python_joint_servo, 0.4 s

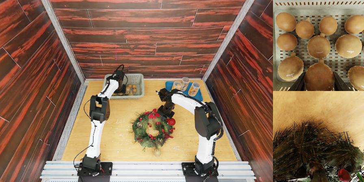R joints 25 113 85 -67 -14 63, 296 -121 67, -18 18 -97, -62 -79 -3, 0. L joints -13 141 127 -54 -6 -13, 556 199 61, 37 2 -93, 2 -100 -1, 47. Camera -126 55 892, 64 1 -77, 0 -100 -1
right.servo_j([0.444, 1.968, 1.480, -1.162, -0.242, 1.097])
right.gripper.move(0.000)
left.servo_j([-0.227, 2.467, 2.216, -0.946, -0.097, -0.219])
left.gripper.move(0.047)

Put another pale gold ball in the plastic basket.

right.servo_j([0.444, 2.016, 1.434, -1.099, -0.196, 1.092])
right.gripper.move(0.001)
left.servo_j([-0.223, 2.483, 2.218, -0.930, -0.092, -0.223])
left.gripper.move(0.042)
